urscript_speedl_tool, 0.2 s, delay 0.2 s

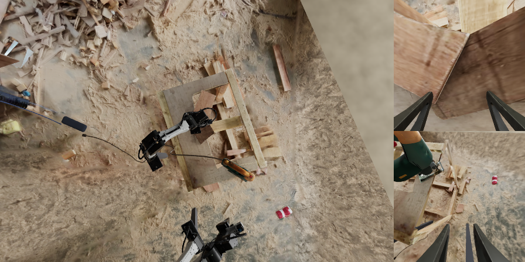R 194 1261 -387, 46 80 38, 53 10 -84, 40. L -3 1399 218, 13 98 15, 11 13 -99, 90. Camera 2164, 0 99 12, 100 0 0

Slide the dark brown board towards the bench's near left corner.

speedl(in_tool([0.000, 0.000, 0.000, 0.00, 0.00, 0.00]), a=5) # right
rq_move(145) # right
speedl(in_tool([-0.005, 0.019, 0.012, -0.28, -0.01, 0.01]), a=5) # left
rq_move(8) # left
